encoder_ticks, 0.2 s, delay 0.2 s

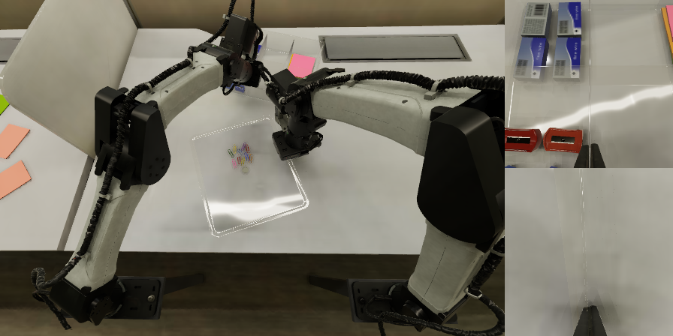R joints 32 122 89 -56 -1 14, 340 -95 16, 1 1 -100, 31 -95 -1, 1. L joints -27 152 135 -30 -7 -7, 603 19 50, 66 -21 -73, -30 -95 0, 2. Camera 64 -2 552, 41 2 -91, 1 -100 -2
2413,3434,3062,1406,2042,2207,1,1738,3778,3584,1706,1970,1966,2

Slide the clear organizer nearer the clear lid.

2398,3385,3086,1341,2022,2187,0,1739,3781,3602,1679,1976,1967,0
